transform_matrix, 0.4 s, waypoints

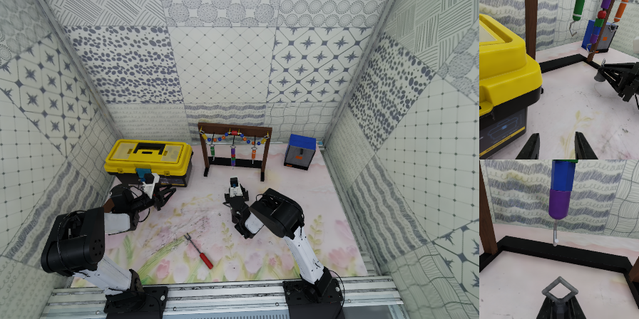R 430 -45 78, 100 4 -7, 5 -99 11, 12. L 372 229 131, 64 -75 -19, -73 -66 17, 31. Camera -97 -28 876, 64 -4 -77, -4 -100 2
right matrix: 0.067 0.049 0.997 0.430 0.110 -0.993 0.042 -0.045 0.992 0.107 -0.072 0.078; gripper: 0.012
left matrix: 0.255 -0.729 0.635 0.372 -0.031 -0.663 -0.748 0.229 0.966 0.171 -0.191 0.131; gripper: 0.031

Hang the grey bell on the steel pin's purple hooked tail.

right matrix: -0.021 0.008 1.000 0.448 0.004 -1.000 0.008 -0.039 1.000 0.004 0.021 0.102; gripper: 0.000
left matrix: 0.108 -0.871 0.480 0.372 -0.071 -0.488 -0.870 0.206 0.992 0.060 -0.115 0.139; gripper: 0.032
